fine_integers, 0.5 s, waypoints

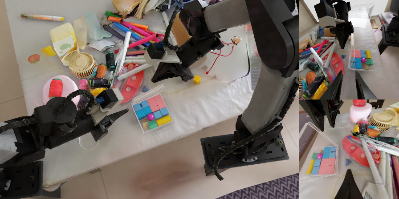R 217 -113 37, -24 77 -59, 97 22 -11, 0. L 136 -11 76, 40 -81 -42, -91 -38 -14, 30. Camera -107 -52 700, 37 -5 -93, -14 -99 0
21687,-11331,3742,-14671,-17344,-6174,0,13578,-1134,7560,18498,-13619,13051,3020

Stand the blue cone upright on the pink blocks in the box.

21581,-10840,4206,-14493,-17130,-6294,0,13652,-1136,7523,18485,-13637,12992,3000
